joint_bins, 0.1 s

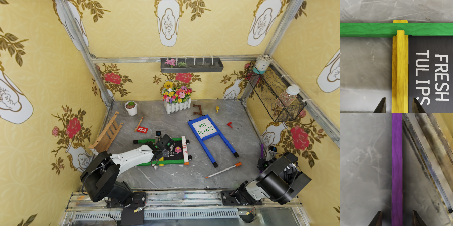R joints -59 76 25 -13 -15 -30, 174 -496 16, 45 -19 -87, -42 -91 -1, 35. L joints -47 83 45 -30 -22 -44, 253 130 74, 50 1 -87, 4 -100 1, 31. Camera -140 64 889, 65 0 -76, -1 -100 -1

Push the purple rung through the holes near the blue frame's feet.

129 129 128 128 130 131 83 128 128 128 128 128 128 85
